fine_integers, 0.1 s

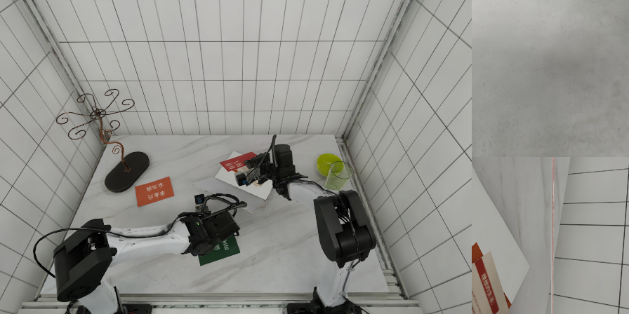R 474 -95 145, 65 64 -41, 41 16 90, 1. L 261 49 74, 65 9 -76, 19 -98 5, 58. Camera -116 -53 876, 65 0 -76, 0 -100 0
47367,-9545,14455,11134,21139,14785,58,26131,4881,7445,-29064,-3111,-10836,5776

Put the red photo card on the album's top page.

49998,-11198,11561,10865,21230,14984,0,26993,3467,8447,-27384,-4074,-12191,5922
